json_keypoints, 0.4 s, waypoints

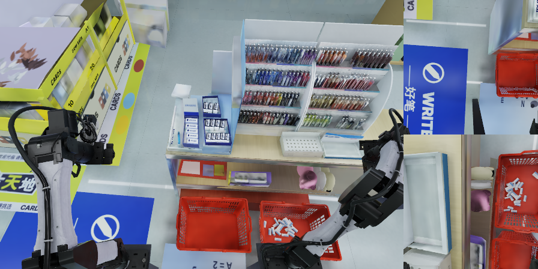R 327 -635 138, 27 -23 -94, -96 6 -29, 91. L 277 350 297, 44 -1 -90, -2 -100 0, 92. Camera -94 16 955, 56 -1 -83, -1 -100 0
{"right": {"points": [295.6, -607.4, 250.7, 380.5, -638.3, 154.2, 274.5, -632.2, 122.6]}, "left": {"points": [224.6, 351.2, 405.3, 276.0, 293.8, 297.6, 278.6, 405.6, 297.3]}}

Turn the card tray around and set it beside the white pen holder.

{"right": {"points": [296.0, -607.7, 252.0, 381.5, -639.0, 156.0, 274.9, -632.9, 123.8]}, "left": {"points": [224.6, 351.2, 405.4, 276.1, 293.7, 297.8, 278.8, 405.5, 297.5]}}
